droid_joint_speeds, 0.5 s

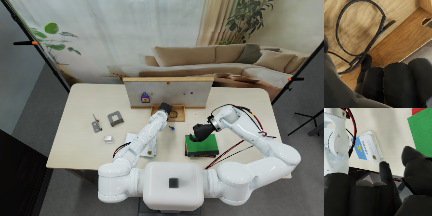R joints -38 -24 18 -101 -127 -29 -73, 337 -140 190, 17 21 -96, 37 -92 -14, 31, tips -9 -133 192, -6 -170 191, -20 -127 109, -5 -129 101, 11 -124 92. L joints 61 -84 -48 -60 92 4 -20, 570 30 29, 11 -14 -98, 99 3 10, 52, tips -37 102 193, -34 164 190, -34 122 110, -15 126 104, -3 128 97. Camera -146 24 1277, 52 2 -85, 1 -100 -2

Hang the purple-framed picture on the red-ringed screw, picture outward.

[0.00, 0.00, 0.00, 0.00, 0.00, 0.00, 0.00, 0.64, 0.000, 0.000, 0.000, 0.000, 0.000, 0.000, 0.000, 0.000, 0.000, 0.000, 0.000, 0.000, 0.000, 0.000, 0.000, 0.01, 0.17, 0.01, -0.44, 0.04, -0.13, -0.25, 0.41, 0.000, 0.000, 0.000, 0.000, 0.000, 0.000, 0.000, 0.000, 0.000, 0.000, 0.000, 0.000, 0.000, 0.000, 0.000]
